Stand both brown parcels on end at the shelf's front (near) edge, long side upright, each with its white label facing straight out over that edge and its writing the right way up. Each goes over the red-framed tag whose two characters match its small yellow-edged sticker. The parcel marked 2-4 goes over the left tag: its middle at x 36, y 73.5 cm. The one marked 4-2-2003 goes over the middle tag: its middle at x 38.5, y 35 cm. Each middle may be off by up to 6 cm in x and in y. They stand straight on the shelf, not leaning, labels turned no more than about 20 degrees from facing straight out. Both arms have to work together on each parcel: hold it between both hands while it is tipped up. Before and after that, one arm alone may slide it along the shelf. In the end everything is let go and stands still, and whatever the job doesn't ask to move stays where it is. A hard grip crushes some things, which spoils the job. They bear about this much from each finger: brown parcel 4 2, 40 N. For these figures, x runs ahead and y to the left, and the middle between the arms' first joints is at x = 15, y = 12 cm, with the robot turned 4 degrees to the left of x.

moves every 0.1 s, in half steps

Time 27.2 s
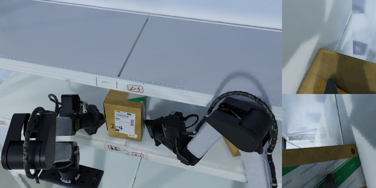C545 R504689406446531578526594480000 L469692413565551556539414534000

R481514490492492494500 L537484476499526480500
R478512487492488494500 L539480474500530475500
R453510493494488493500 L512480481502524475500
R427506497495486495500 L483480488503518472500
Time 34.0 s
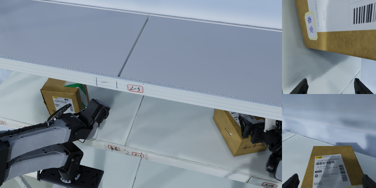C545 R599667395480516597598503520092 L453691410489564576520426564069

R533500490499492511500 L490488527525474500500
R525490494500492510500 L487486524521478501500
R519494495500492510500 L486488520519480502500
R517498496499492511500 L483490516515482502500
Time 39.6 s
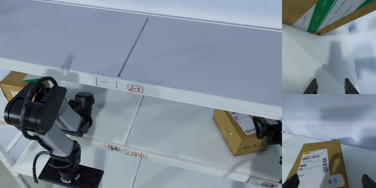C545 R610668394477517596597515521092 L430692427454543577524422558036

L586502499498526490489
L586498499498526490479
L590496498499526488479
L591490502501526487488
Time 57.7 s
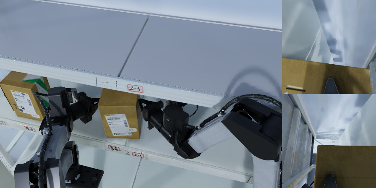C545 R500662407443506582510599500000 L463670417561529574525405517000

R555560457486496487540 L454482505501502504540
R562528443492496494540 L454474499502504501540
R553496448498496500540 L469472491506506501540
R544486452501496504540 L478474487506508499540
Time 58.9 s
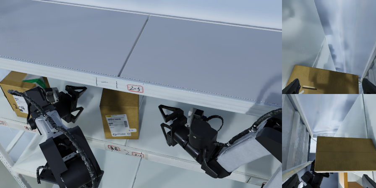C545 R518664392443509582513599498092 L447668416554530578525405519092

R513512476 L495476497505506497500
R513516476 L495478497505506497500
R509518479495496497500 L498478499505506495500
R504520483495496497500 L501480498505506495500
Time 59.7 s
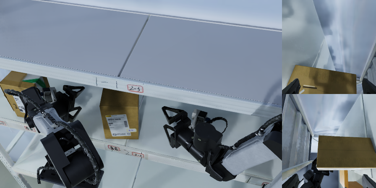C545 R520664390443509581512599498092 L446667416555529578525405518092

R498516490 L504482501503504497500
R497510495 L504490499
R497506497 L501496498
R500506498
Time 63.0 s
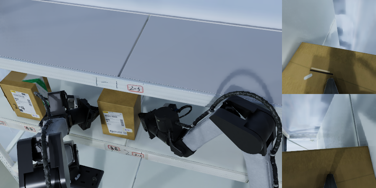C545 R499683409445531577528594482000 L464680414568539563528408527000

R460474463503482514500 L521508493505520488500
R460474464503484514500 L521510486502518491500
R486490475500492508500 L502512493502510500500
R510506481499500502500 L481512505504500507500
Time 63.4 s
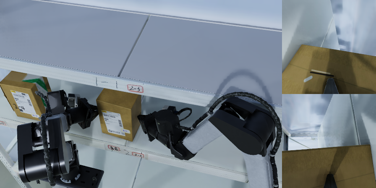C545 R498684406443531576527595482000 L464681415570537561528407523000

R521502476 L469512508500496508500
R532492478501500504500 L461508508500494508500
R545464472504502509530 L458494504501494506530
R551438465507502513530 L458482496503494505530
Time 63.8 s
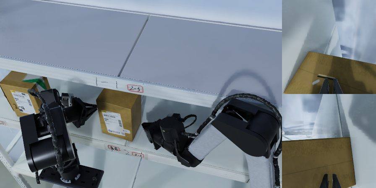C545 R504688400443535574530593479019 L456681417565539565530408525019

R549432465509504512521 L467482492501496504521
R546434468511504512540 L474482486500496502540
R540446471509504510540 L480486484498498500540
R538458472508504508540 L480490486498498499540
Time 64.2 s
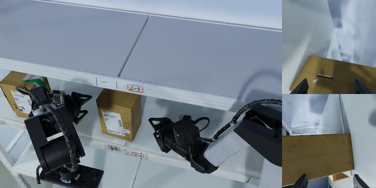C545 R511681393442531575526595481072 L450677417561539569532408524073

R532460478508504506525 L485492487498498499524
R524466488506506507517 L493496489497500497516
R518470491505506505505 L497498488497500497500
R519476493505506505500 L496498493
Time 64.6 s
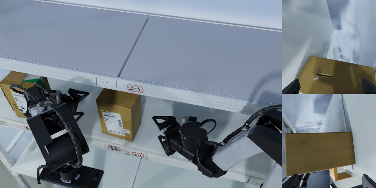C545 R515677389441529576524595483092 L447675416560539570531408524092

R521480493505506503500 L494496493
R519482493505506503500 L495496495498500499500
R517478494505504503500 L497498495
R517476494505504503500 L497498495498498499500
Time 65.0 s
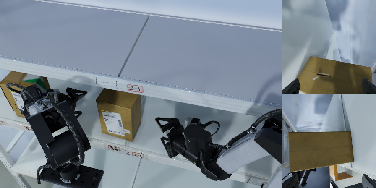C545 R517676387441528576524596483092 L446674416559539570532408524092

R516478496503504503500 L497498495
R512484499 L499500496
R509492502 L501500496
R509498502 L503502497
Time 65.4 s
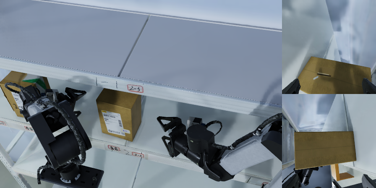C545 R518674387441526576522596484092 L445674416558540571532409525092

R507496502 L503502497
R507496502 L503502497
R505494505 L503502497
R505496503
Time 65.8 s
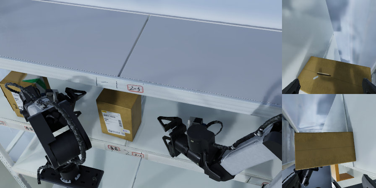C545 R518674387442527577522596484092 L445674416559540571531408525092

R503498503
hold
hold
hold
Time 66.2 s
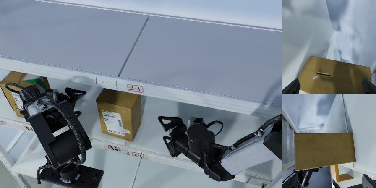C545 R518674387442527577522596484092 L445673416559539571531408525092

hold
hold
hold
hold
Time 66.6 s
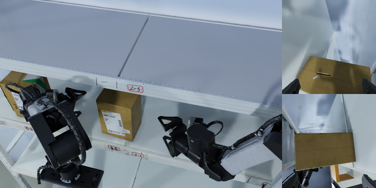C545 R518674387442527577522596484092 L445673416559539571531408525092

hold
hold
hold
hold
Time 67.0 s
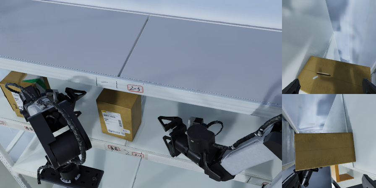C545 R518674387442527577522596484092 L445674416559539571531408525092

hold
hold
hold
hold
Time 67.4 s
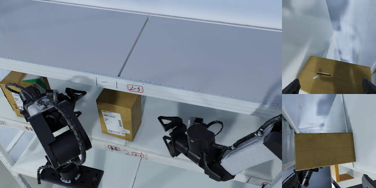C545 R518674387442527577522596484092 L445674416559539571531408525092

done
